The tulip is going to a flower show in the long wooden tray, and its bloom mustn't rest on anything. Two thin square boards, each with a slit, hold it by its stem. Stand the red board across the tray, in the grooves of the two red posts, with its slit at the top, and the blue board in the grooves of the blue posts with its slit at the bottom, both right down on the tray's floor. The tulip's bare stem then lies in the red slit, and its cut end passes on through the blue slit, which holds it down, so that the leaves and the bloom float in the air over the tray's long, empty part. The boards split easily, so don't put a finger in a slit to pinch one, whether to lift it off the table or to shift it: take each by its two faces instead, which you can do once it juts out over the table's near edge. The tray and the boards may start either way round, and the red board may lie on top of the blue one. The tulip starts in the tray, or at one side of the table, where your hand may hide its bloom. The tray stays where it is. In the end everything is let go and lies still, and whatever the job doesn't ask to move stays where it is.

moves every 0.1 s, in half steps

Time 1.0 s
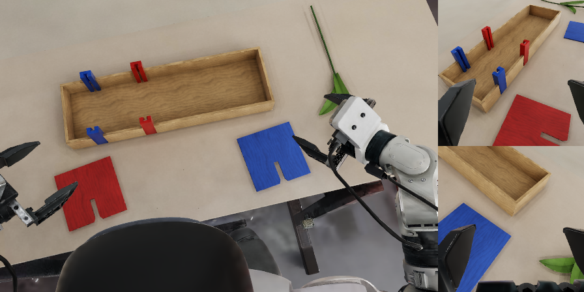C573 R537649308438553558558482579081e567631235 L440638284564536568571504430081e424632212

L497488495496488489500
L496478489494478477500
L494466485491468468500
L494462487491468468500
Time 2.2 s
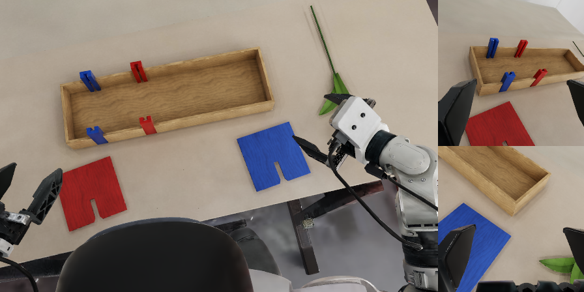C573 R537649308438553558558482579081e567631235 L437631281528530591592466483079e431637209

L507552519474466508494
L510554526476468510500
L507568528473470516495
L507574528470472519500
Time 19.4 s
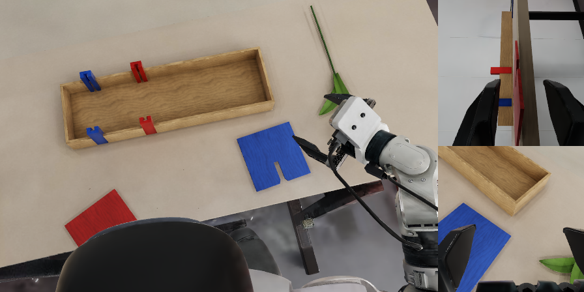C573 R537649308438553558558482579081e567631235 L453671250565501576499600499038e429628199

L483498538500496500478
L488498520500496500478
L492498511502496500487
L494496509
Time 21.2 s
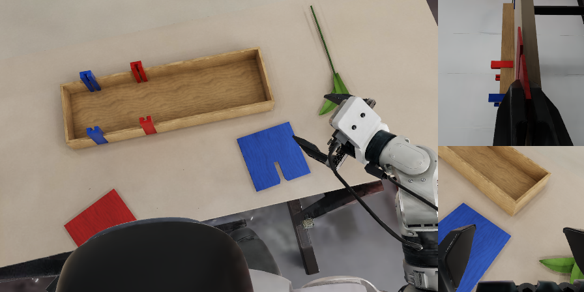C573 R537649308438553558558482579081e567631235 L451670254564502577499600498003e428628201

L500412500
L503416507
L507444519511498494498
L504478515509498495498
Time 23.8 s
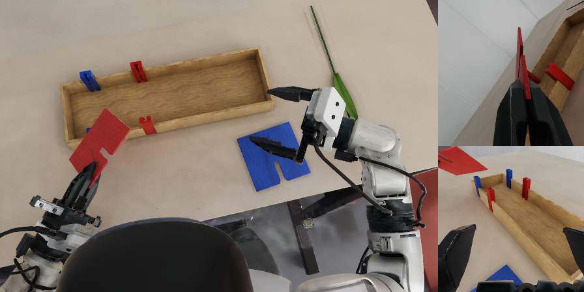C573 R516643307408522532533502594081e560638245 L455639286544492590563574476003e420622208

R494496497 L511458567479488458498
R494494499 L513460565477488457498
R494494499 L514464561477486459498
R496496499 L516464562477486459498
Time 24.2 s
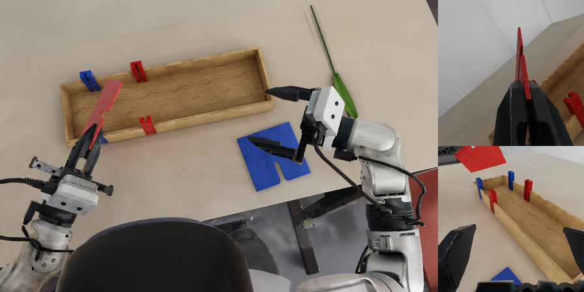C573 R515643307407521531532502595081e560638245 L456632298533493594582552476003e420627215

L521468556476484461498
L521470554476482463498
L525478543475476469498
L528486537474472473498
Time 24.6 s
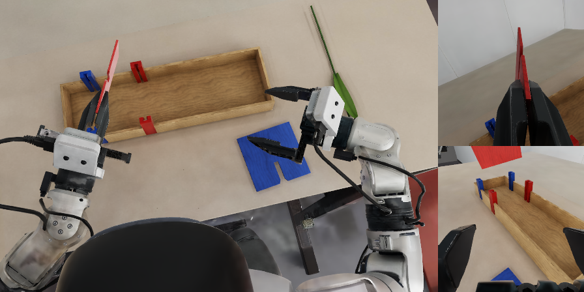C573 R515643307407520531532502595081e560638245 L460625308519498598595527483003e425635229

L535498518474468483498
L538510504475464494498
L535516498474464498498
L530514501476464496498
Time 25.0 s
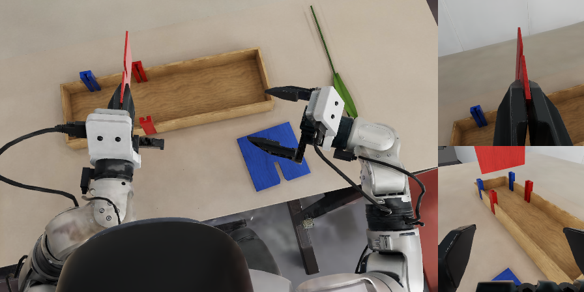C573 R515643307407520530531502595081e560638245 L468626310498512599599515500003e441643247

L514512515480468488498
L500508524484472485498
L494502523490480486498
L499502520494488489498
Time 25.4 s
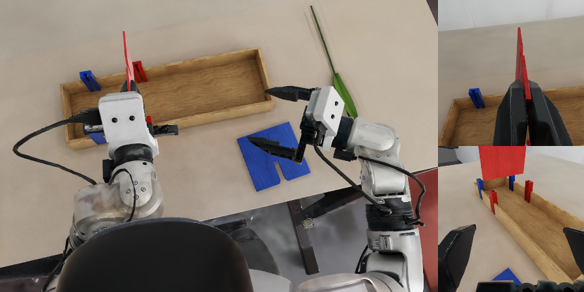C573 R515643307407520530531502595081e560638245 L468628313483523596598508515003e454644252

L499502516497492491498
L501502516500494490498e522502502
L502498514502496490498e524502500
L502500514502496490498
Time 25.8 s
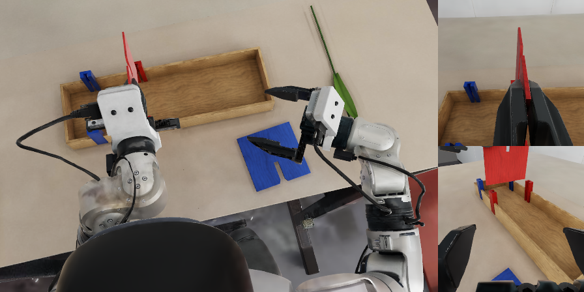C573 R515643307407520530531502595081e560638245 L467631314481528594598503519003e457645252

L498498512501496494498
L505494509
L507490507
L507488505
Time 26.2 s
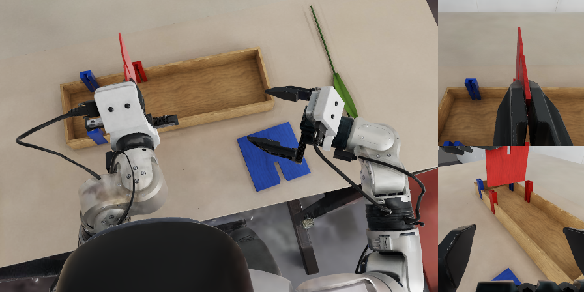C573 R515643307407520530531502595081e560638245 L466632315479529593598501521003e457645252

L507486505
L508486503
L508486503
L508488503
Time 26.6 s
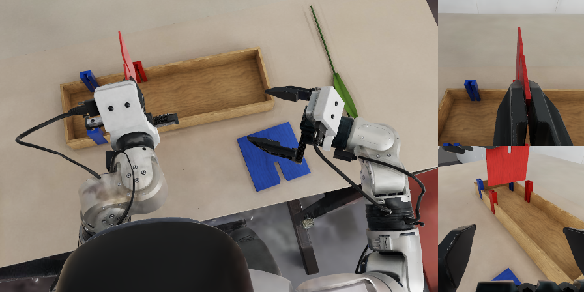C573 R515643307407520530531502595081e560638245 L467631316480529594598500521003e458645252

L506492503
L504496501
hold
hold
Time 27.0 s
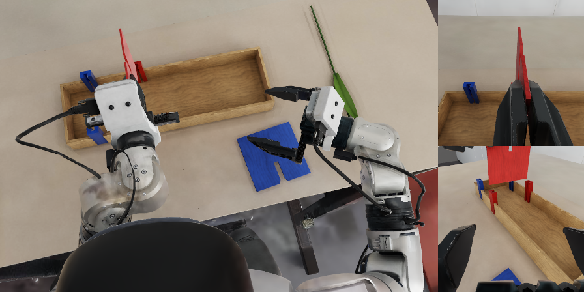C573 R515643307407520530531502595081e560638245 L467631316480528594598500521003e458645252

hold
L499502504502502500498
L501506506
L503508505
L500508502
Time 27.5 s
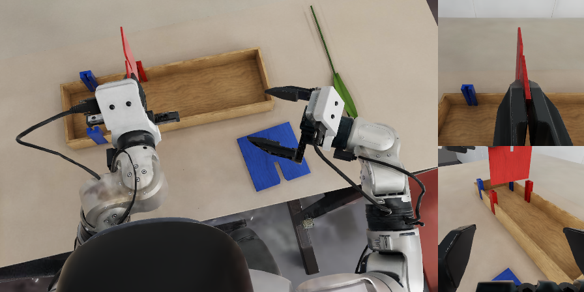C573 R515643307407520530531502595081e560638245 L467631317481526595598500520003e456645252

L500508500
L498508500
L498508500e510504491
L498506500e511504494
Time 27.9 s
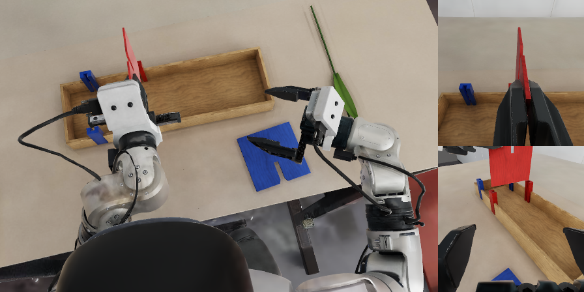C573 R515643307407520530531502595081e560638245 L468632317482527595598500519003e456645251

L498504500
L494500501
hold
hold
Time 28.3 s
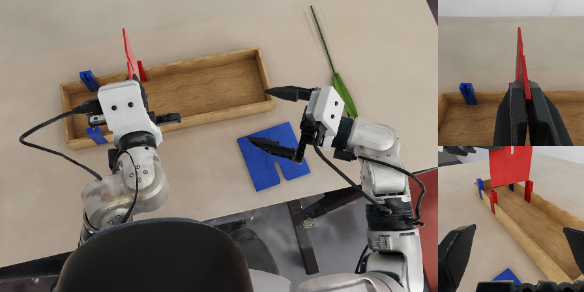C573 R515643307407520530531502595081e560638245 L468632317481527595598500519003e457645251

hold
hold
L500504500
L500508500
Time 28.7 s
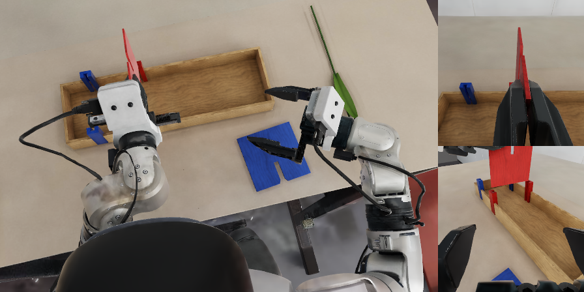C573 R515643307407520530531502595081e560638245 L467632317481527594598500520003e457645251

L500510500
L500512500
L501512504
L501510506
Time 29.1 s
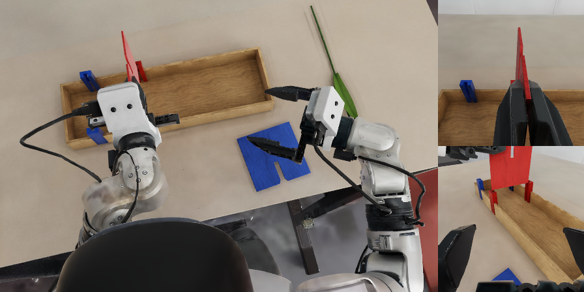C573 R515643307407520530531502595081e560638245 L467634317481527594598500520003e456646250

L502510502504502501498
L500514498
L505510497
L503508496506500501498
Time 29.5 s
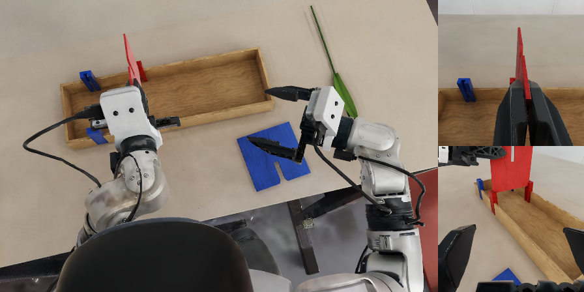C573 R515643307407520530531502595081e560638245 L467636317481525595598499519003e454647247

L503512496506500503498
L505512497506502501498
L503514496
L503516496504500501498
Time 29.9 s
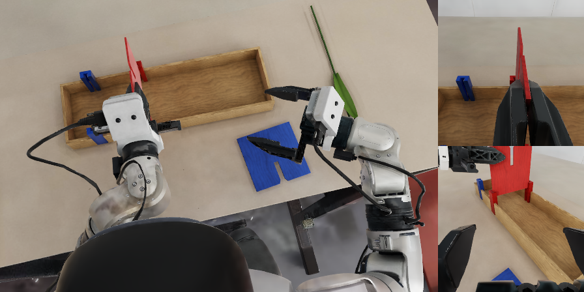C573 R515643307407520530531502595081e560638245 L467638316481523596598500519003e452648245

L502518498
L502518498
L502518500
L502516500
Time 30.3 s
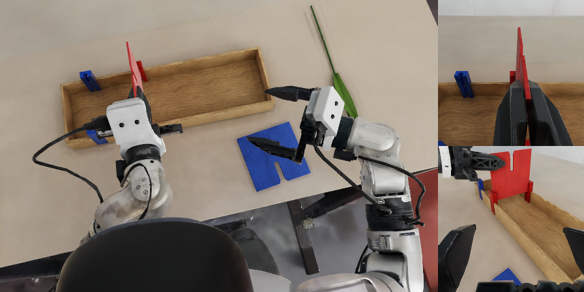C573 R515643307407520530531502595081e560638245 L467641316481522596598500520003e451648243

L502516500
L502516498
L502514498
L502516498
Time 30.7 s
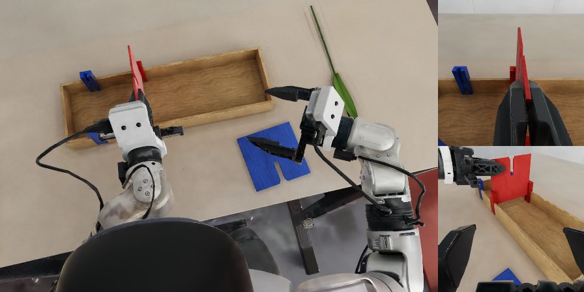C573 R515643307407520530531502595081e560638245 L467643316481522596598500520003e450648241

L502518500
L502516500
L502516498
L502516498
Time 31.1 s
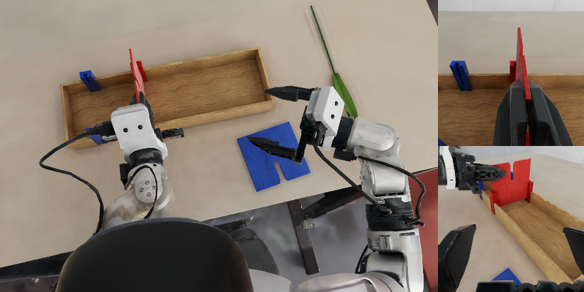C573 R515643307407520530531502595081e560638245 L467646316481522596598500520003e450649240

L502516498
L500516500
L502516498
L502516498
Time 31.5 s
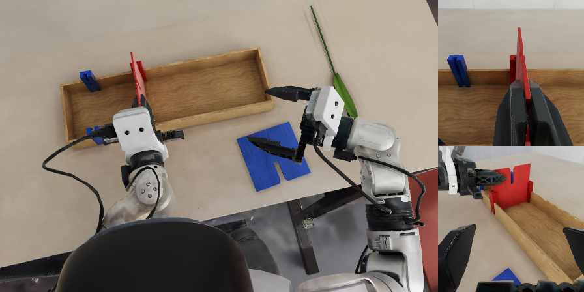C573 R515643307407520530531502595081e560638245 L467649316481522596598500520003e450649239

L502510498
L502506498
L502506498
L502506498
L502506498
L502506498
L500506498
L500504498
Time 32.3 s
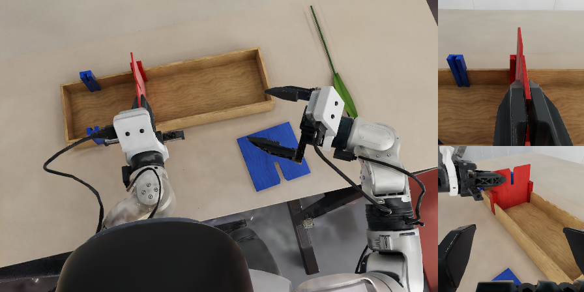C573 R515643307407520530531502595081e560638245 L467649316481521596598499520003e450649238

L500504498498502502515
L500504498498502502515
L500502500500500500512
L498494502
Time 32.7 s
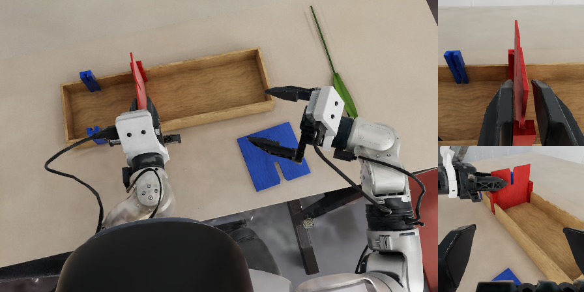C573 R515643307407520530531502595081e560638245 L468651316482523596598501518016e449649238

L498494502
L500494502
L500494500
L500496500502500500515
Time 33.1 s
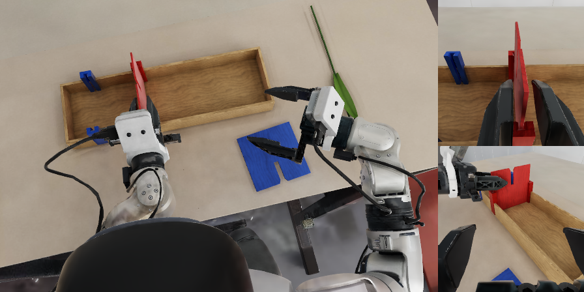C573 R515643307407520530531502595081e560638245 L468650316482522596598500518020e449649238

L500496500500500500515
L500498500500500500509
hold
hold
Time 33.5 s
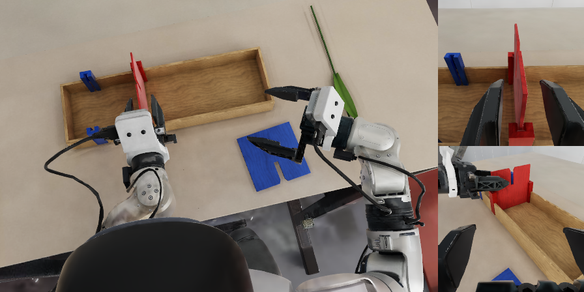C573 R515643307407520530531502595081e560638245 L468650316482522596598501518031e449649238

hold
L504496478
L507492457
R510492491489514502500 L514488442
R521484483479526503500 L512484439
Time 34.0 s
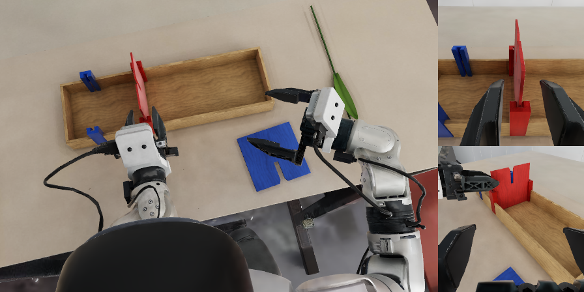C573 R515643306408521533535506593081e561638243 L469649309482522596598500519031e448649233

R528474478471534505500 L487484447500516502500
R530468481471534505500 L461486453495532503500
R530470479471536505500 L442486458491542503500
R532472477471536503500 L444480460492544499500
